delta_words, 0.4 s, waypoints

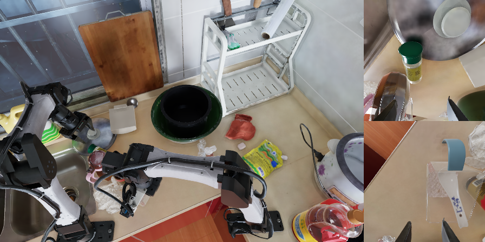R -131 740 219, -5 100 3, -91 -6 41, 33. L -390 742 428, 27 96 -2, 39 -9 92, 56. Camera 875, -1 83 55, 100 1 0

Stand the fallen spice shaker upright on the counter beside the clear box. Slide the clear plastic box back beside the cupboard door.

R near 1 tipaway 0 close 1 L left 9 down 12 near 11 tipnear 5 tipright 3 open 1
